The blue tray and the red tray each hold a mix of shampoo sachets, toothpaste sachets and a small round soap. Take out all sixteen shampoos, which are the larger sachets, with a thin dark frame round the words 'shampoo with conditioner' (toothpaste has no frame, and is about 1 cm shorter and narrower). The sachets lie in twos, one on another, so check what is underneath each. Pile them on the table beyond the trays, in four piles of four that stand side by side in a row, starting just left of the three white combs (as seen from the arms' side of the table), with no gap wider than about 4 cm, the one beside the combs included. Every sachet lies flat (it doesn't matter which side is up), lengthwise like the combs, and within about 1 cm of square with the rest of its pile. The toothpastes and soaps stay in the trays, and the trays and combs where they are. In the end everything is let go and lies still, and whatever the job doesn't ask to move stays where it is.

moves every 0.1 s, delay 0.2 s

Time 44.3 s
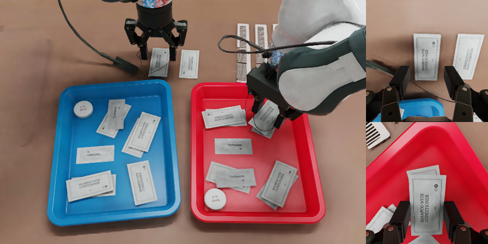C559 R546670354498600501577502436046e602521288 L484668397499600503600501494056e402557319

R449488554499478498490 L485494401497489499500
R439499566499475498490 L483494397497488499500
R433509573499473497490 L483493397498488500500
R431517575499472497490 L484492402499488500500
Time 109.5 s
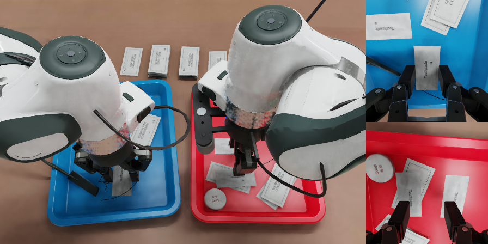C559 R527666327501600499494501600048e604519286 L468669318500600502600500502038e394517280

L502503500
L502503500
R499503496 L502505500
R499504493 L502506500
R499508487 L502509501
R498512483 L502511502
R498514481 L502512502
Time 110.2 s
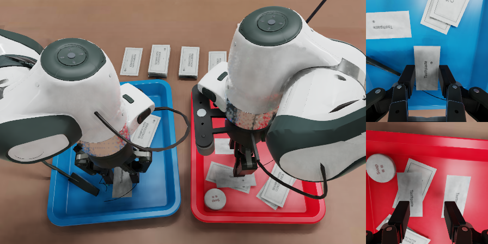C559 R527666326501600499494501600048e604519286 L468670317500600501600500502038e394517281

R498516482 L502512503
R497515486 L502511503
R497515491 L502509504
R496515495 L503506505
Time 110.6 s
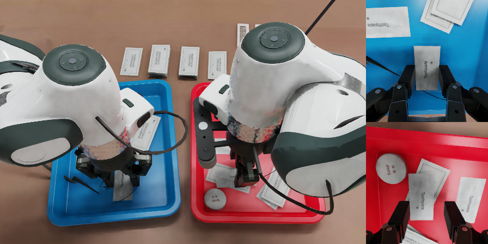C559 R527669321500600498493502600048e604519285 L468673316501600500600499503038e395519283

R496514498 L503505506
R496514500 L503503506
R496513501 L503502506
R496512501 L503501505
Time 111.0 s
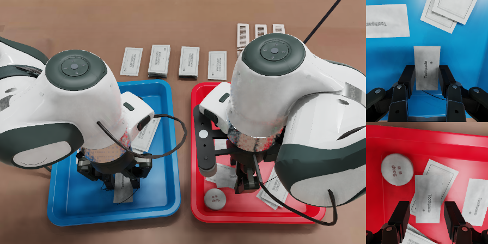C559 R527670319500600498492502600048e603520286 L468675316501600499600499503038e396520285

R496511501 L503501505
R496510501 L503500505
R496509501 L502500505
R496509501 L502500504
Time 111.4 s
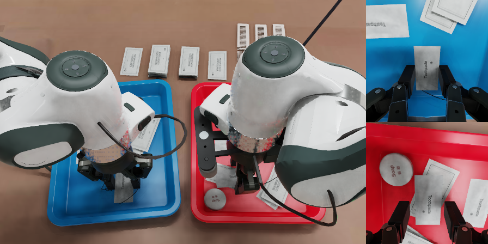C559 R527671319500600498493502600048e603520286 L468676316501600499600499503038e397520285

R495508500 L501501503
R495506501
R495503502
R496500503
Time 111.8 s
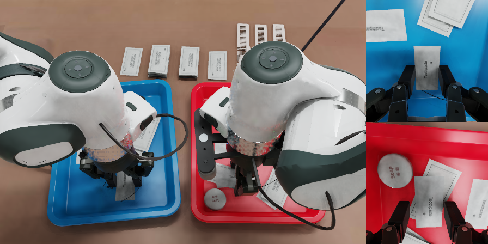C559 R527673319501600499494501600048e602521287 L468676318501600501600499502038e397520285

R498499503
R500498502
R502498500
R502499499
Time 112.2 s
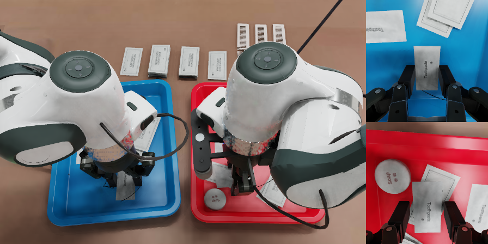C559 R526674319500600499495501600048e601522288 L469676318501600501600499502038e397521286

R503499499
R503499499
R503499499
R503499499
R503499499
R502499499
R502499499
R502499499
hold
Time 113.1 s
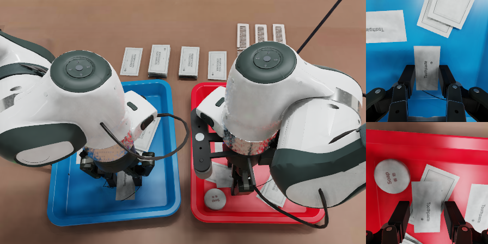C559 R526674319500600499495502600048e601522288 L469676318500600501600500502038e397521286

hold
R501498500501500500481 L499500499499500500514
R501498500501500500481 L499500499499500500509
R501498499501500500481 L499500499499500500509
R501500498500500500491
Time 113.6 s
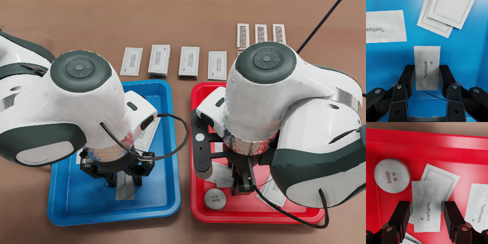C559 R526674319501600499495501600048e601522288 L469676318500600501600500502038e397521286

R501500498500501500491
R500500499500501500491
hold
hold
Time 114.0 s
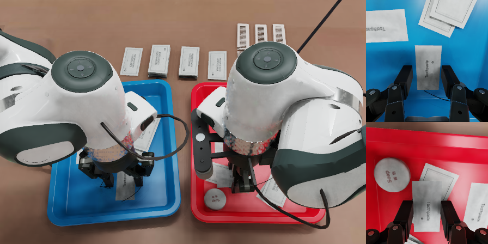C559 R526674319501600499494501600038e601522288 L468676318499600501600501502047e397521286

hold
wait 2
R500495499 L502495499
R500491500 L502491499
R501485501 L502483499
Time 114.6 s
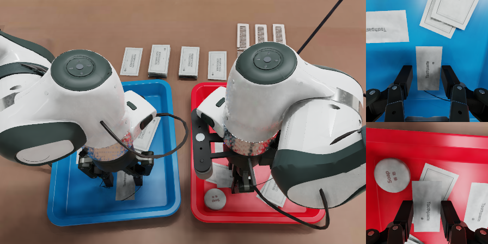C559 R526674319501600499495501600038e601522288 L468676318500600500600500503047e397521286

R502480502 L501476501
R507481511 L501473511502504501509
R512485520 L501471520502506501509
R519491535 L504476534503510501509
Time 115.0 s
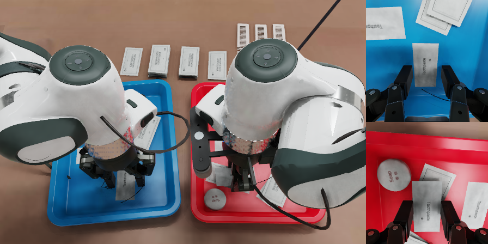C559 R526671319501600500495500600038e602520286 L469674317501600498600499503047e396520286

R524496545 L506483544502513501500
R527499554497498501490 L509489553502515501500
R527500560497498501490 L512495558501517501500
R523500559497499501490 L514500558500517502500
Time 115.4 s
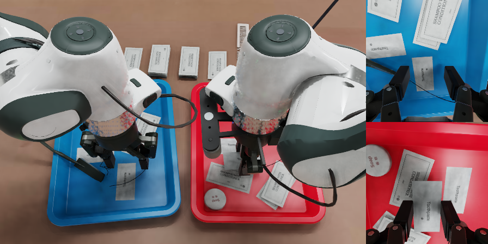C559 R531668328501600501496499600038e605519286 L471668326502600500600498493056e394520286

R519502556497499501490 L514504557500516502500
R511504543497498501490 L513505547501513502500
R505507533496498502490 L510505538502511502500
R498509520496498502490 L506503524502508502500
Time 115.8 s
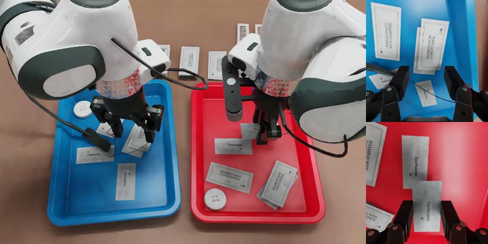C559 R541666345502600503496497600038e609519289 L474667342502600499597498478056e394524293

R495509512496498502490 L503500514502505502500
R493508508496498502490 L500498509502503503500
R494507507496498501490 L499497507503503503500
R494507507496498501490 L498497506503503503500
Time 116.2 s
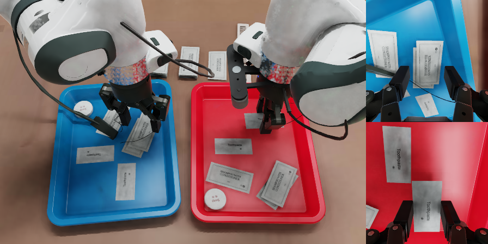C559 R543666350502600502496498600038e610520291 L476669348503600498596497472056e395528298

R494506507496498501490 L498497506503503503500
R494507507497499502490 L499497504502502502500
R496506505 L500498503
R499504503
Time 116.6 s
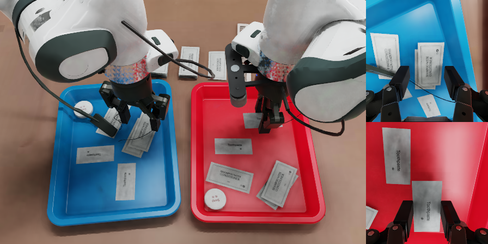C559 R542667351502600501495499600038e610521292 L476668349501600499595498470056e396528298

hold
hold
R500497499
R500497499
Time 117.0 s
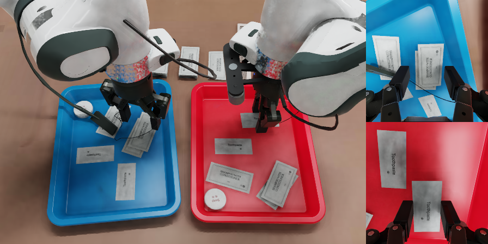C559 R542669352501600499495501600038e609523295 L476668350501600500595499469056e396528298

R500497499
R500497499
R500497499
R500497499
R500497499
R501497499
R501498498
R501499497
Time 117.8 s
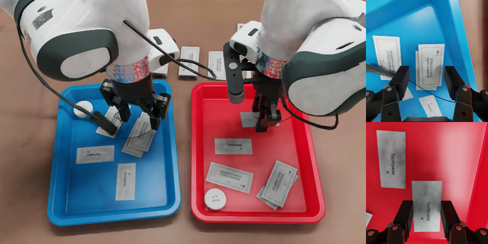C559 R542668352501600499495501600039e609523295 L476668350500600500595500469056e396528298

R501500497
R501501497
R501501497
hold
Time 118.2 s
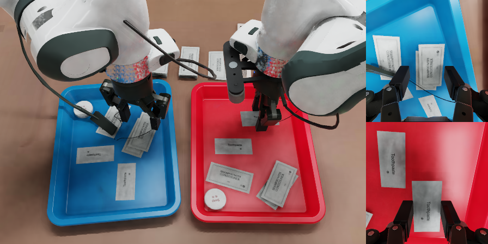C559 R542668352500600499495501600039e609522294 L476668350500600500595500470056e396528298

hold
hold
hold
hold
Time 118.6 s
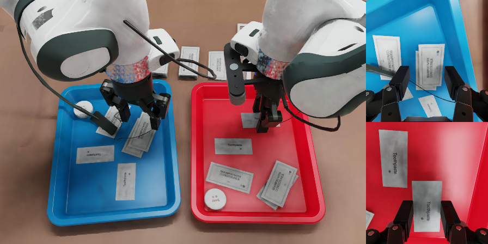C559 R542668352500600499495501600039e609522294 L476668350500600500595500470056e396528298

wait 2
R500502500 L500501496
R500504500 L500503492
R500508500 L500507487
R500511501 L499511482
R500514501 L498514481
R499516502 L497516482
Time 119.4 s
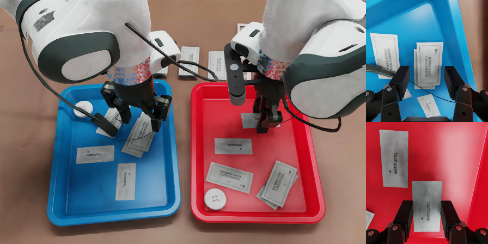C559 R542668351500600499495501600039e609522294 L476668349500600500595500470056e396528298

R499517504 L496515487
R499517505 L496514491500499500500
R499516506 L497512495
R499515506 L498512498
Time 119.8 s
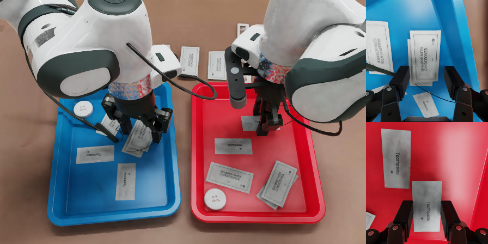C559 R542670350500600499495501600039e609523294 L476672343500600500595500470056e397528297

R499513506 L499511499
R499512506 L499511499
R499511507 L499511499
R499510507 L500510499
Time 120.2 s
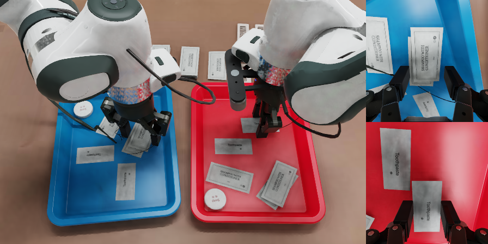C559 R542671350499600498495502600039e609523295 L476673342499600500596501470056e398528297

R499510507 L500509499
R499510507 L500508499
R499510506 L500508499
R498507506 L500508499
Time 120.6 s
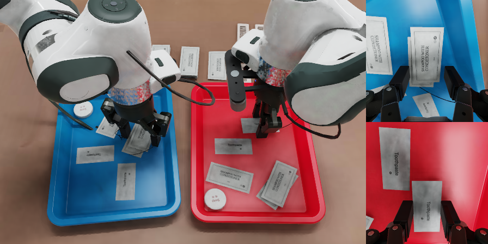C559 R542672350500600499495501600039e609524296 L476674342499600500596501470056e398528298

R497504505 L500507499
R497500504 L500505499
R498498502 L500502500
R500498500
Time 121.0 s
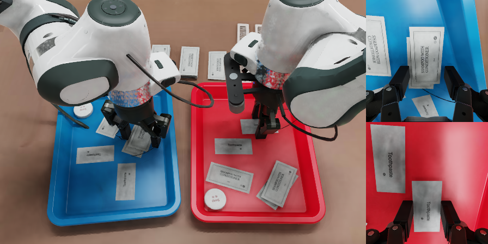C559 R542675351500600499495501600039e608525298 L476675342500600500596500470056e398529298

R501498499
R502498498
R503498499
R503498499
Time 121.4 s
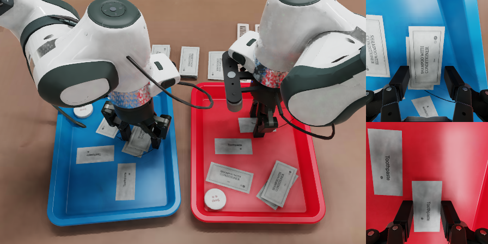C559 R541674352500600499495501600039e608525298 L476676342500600500596500470056e398529298

R503498499
R503498499
R503498499
R503498499
R502498499
R502498499
R501498500
R501498500
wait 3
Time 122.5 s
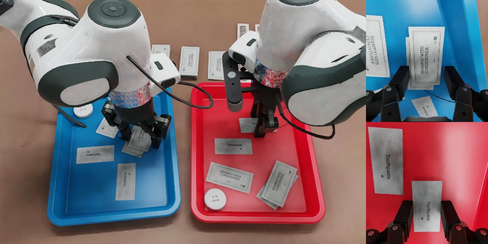C559 R542674352500600499495501600039e608525298 L476676342500600500596500471056e398529298

hold
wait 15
R500500500500500500514 L499500499500500500481
R500500500500500500509 L499500499500500500481
R500500500500500500509 L499500499500500500481
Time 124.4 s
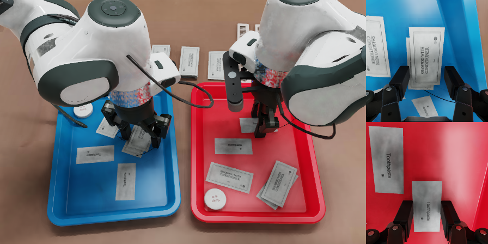C559 R542674352501600499495501600039e608525298 L476675342500600500596500471056e398529298

L500502498500500500491
L500502498500500500492
L501502499500500499492
hold
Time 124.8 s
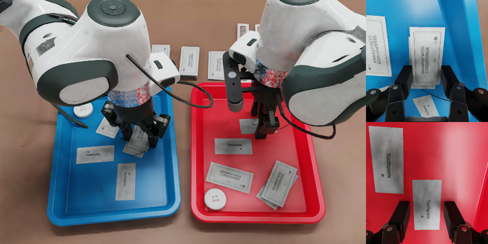C559 R542674352501600499495501600047e608525298 L475675342500600500596500470045e398529298

hold
hold
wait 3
R500495500 L500495501
R500490500 L500490501
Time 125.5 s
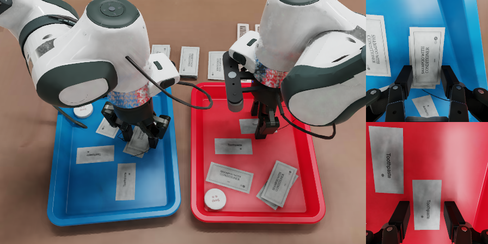C559 R542674352501600499495501600047e608525298 L476675342500600500595500470045e398529298

R499483498 L499480503
R498477495 L499470505
R493478482499506500508 L495466518500498500490
R487482470499510500508 L491465530499496501490
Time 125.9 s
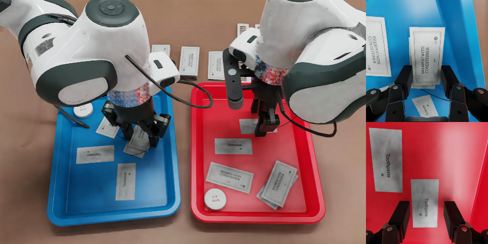C559 R542672353500600500495500600047e608525297 L476675342501600501595500470045e398529298

R481489456499516500508 L487473550498494501490
R475495445498519500500 L487482564497493500490
R472498442498521500500 L487492577496492500490
R471498443499521500500 L488500584496492499490
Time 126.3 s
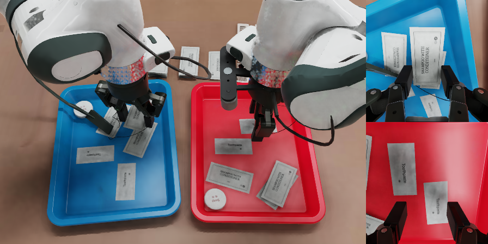C559 R538667345500600501506499600056e608521291 L473665352500600504597501475045e395526296

R476498455499518500500 L492508584495492499490
R481498466499514501500 L495512582494492498490
R489498481499509501500 L499518570494494498490
R494498491499506501500 L502522561495495498490
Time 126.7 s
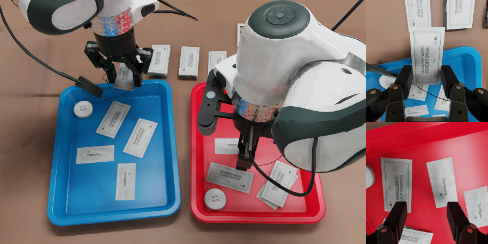C559 R530667329502600500524500597056e605519286 L465662377498600505599502485045e393531303

R496499497499503501500 L505522541495497498490
R496499498 L507520525495499498490
R496499498 L508513512495500498490
R496499498 L507506506496501498490
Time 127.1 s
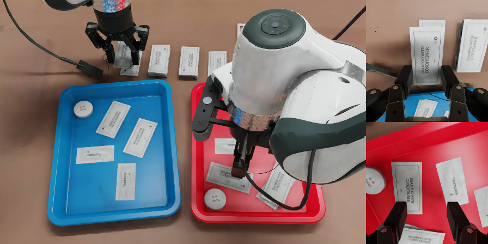C559 R529667326502600500529500596056e604519285 L463667394499600504600502492045e394541312

R496499498 L506501503496502499490
R497499499 L505499501497502499490
R497499499 L505500500496502499490
R498499501 L505501500496502499490
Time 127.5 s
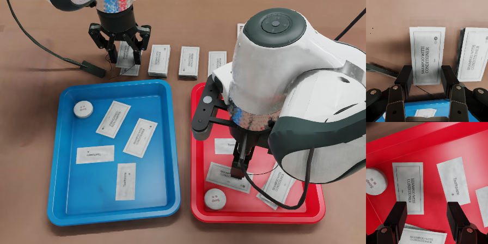C559 R529667326501600499531501595056e604519285 L464670396499600504600501493045e395544314

L505501500497501499490
L505502501
L503503501
L502503500
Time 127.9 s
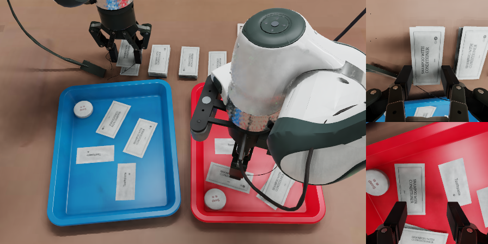C559 R528666325501600499531501595056e604519284 L464669396500600501600500492045e395544314

L500501501
hold
L498498500
L498498500
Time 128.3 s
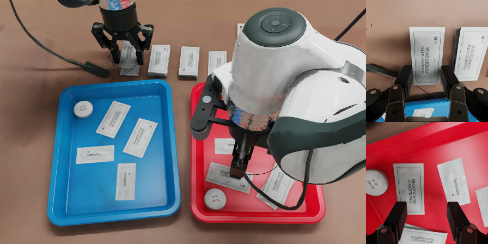C559 R528666326501600499531501595056e604519284 L465670396500600500600500491045e396546315

L498499499
L498499499
L499499499
L499498499
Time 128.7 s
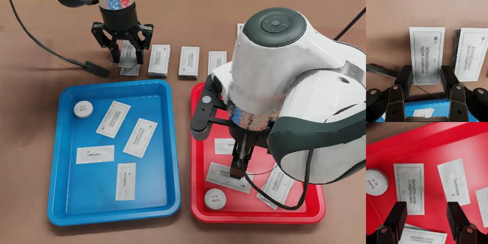C559 R528666326501600499530501595056e604519284 L465670396500600500600500491045e396546315

L499498499
R499503496 L499500499
R499505492 L499502499
R499510487 L499506499
R500514482 L499509499
R502518481 L500512499
R503521481 L500515499
R503521485 L501515499
